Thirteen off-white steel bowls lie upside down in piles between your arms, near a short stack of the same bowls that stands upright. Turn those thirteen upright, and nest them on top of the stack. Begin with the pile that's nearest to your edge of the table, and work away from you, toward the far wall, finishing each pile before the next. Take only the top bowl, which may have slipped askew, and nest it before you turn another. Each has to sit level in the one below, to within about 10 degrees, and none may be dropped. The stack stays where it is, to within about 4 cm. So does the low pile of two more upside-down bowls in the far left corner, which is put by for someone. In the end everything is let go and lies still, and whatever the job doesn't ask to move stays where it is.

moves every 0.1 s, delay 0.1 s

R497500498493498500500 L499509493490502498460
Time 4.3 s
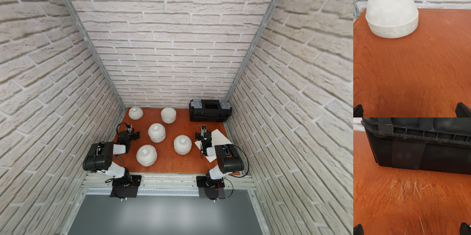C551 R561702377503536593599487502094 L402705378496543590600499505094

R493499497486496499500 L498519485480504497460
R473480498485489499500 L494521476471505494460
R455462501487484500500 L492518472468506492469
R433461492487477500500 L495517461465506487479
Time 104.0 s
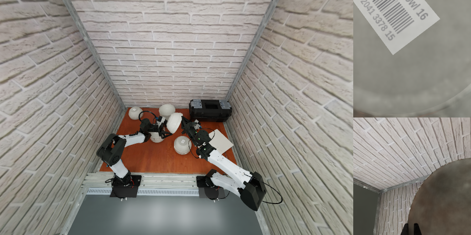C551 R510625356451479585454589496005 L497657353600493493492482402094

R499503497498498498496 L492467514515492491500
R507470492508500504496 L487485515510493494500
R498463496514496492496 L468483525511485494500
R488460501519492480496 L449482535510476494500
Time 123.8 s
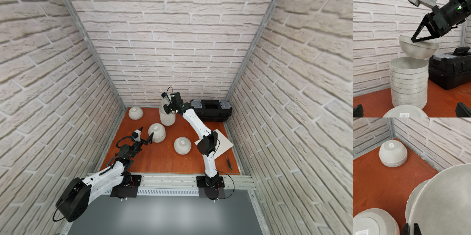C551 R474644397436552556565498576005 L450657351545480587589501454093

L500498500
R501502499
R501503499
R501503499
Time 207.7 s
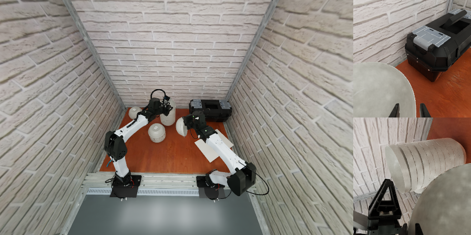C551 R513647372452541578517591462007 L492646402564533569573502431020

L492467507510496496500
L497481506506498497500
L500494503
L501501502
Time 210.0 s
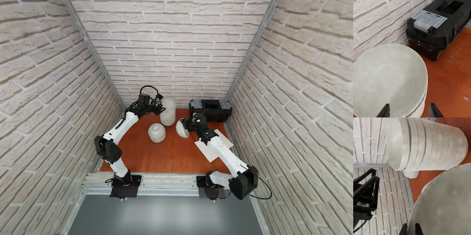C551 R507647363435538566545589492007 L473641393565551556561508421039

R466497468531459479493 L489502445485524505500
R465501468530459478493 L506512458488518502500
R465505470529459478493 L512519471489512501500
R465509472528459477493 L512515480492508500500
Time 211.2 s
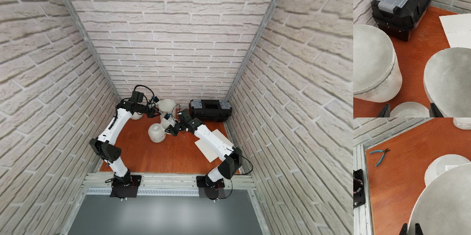C551 R479655344422562508523517596007 L472643380572560534543499410039

R492508495516472485493 L499498500
R493505500512480490493 L499496500
R498504500506488493493 L499497500
R501504499502493495493 L500497500
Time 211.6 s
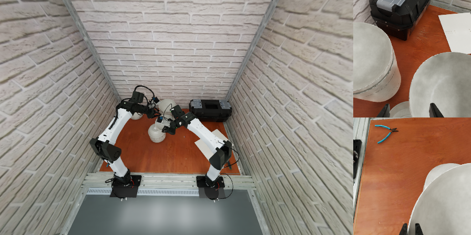C551 R476656345428569501501500600007 L472643380572560534543499410039

R502503497500496497493 L500497500
R502503497499497498493 L500497500
R501502498 L500497500
R501502498 L500497500
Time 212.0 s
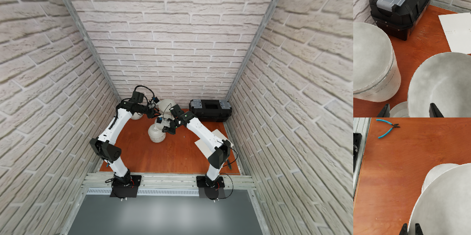C551 R476656345429570500498498600007 L472643380572560534543499410039

L500497500
L499497500
L499497500
L499497500
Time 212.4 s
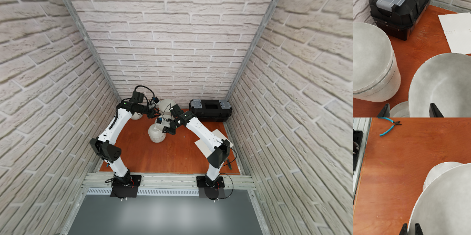C551 R477657344430571498497499600007 L472643380572560534543499410039

L499497500
L499498500
hold
hold
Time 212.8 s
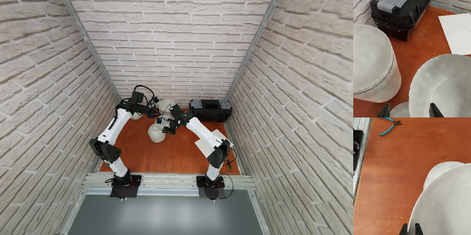C551 R477657344430571498497499600007 L472642380573560534543499410039

hold
hold
hold
hold
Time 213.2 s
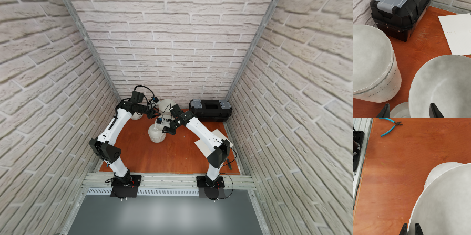C551 R476657344430571497496500600007 L472642380573560534543499410039

L506508506500499500489
L512515512501499501489
L516523513501499501493
L517528513
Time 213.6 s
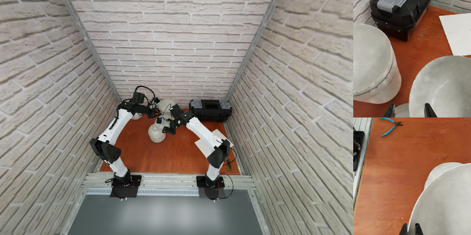C551 R476657344430571497496500600007 L474644380572559535543500410029

L514532512
L511529511499499501500
L508521508
L506517507499500500500
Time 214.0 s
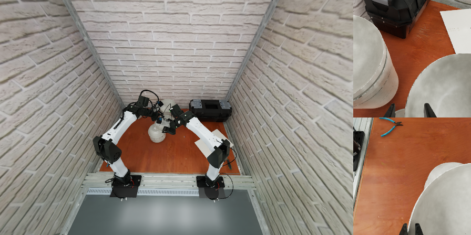C551 R476657344430571497496500600007 L477653381572560534544499410028

L504514505
L503509505
L503508504
L503509504
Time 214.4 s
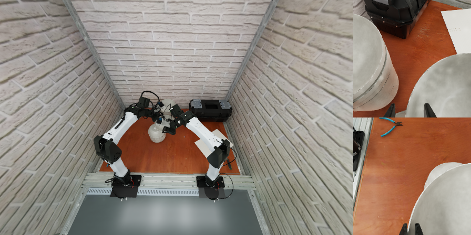C551 R476657344430571497496500600007 L478654382572560534544499410028

L503509503
L503509503
L502509503
L502509503
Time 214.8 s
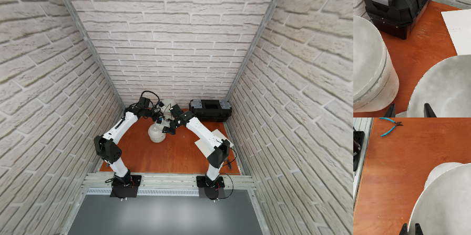C551 R476657344430571497496500600007 L478655382572560534543499410028

L501506502
hold
hold
hold
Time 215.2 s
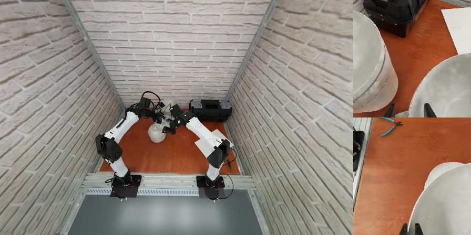C551 R476657344430571497496500600007 L479657383572561533543498410028

L500500500500500500472
L500500500500500500472
L498500501501501501486
R501498497 L500497497502504500489
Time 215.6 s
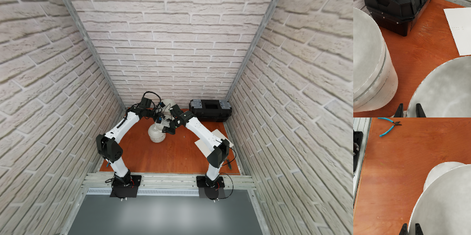C551 R476657345430571498497500600008 L479657383570562534546497411012

R501498498 L500497497502504500489
R501498498 L500497497502504499489
R501498498 L500497497501504499490
R501498498 L500497497501503499490
R501498498 L500497497501503499490
R500498497 L500497497501503500490
R500498497 L500497497501503499490
R501498498 L500497497501503499490
R501498499 L500497497501503499490
R501498498 L500497498501503499490
R503496495499499499517 L500497497501503499490
R506495493498499498517 L500497497501503499490
R511487491496499497514 L500496498
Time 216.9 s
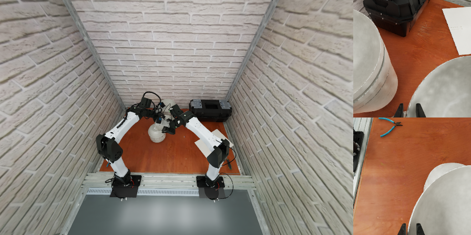C551 R476655344429570497495498600023 L479657382572561532541500409012

R517486490493501494500 L501494500499498498490
R520476495493503496500 L501494501498495498490
R521473502494504498500 L500493502497493498490
R516475523494511507500 L492479508497484498490
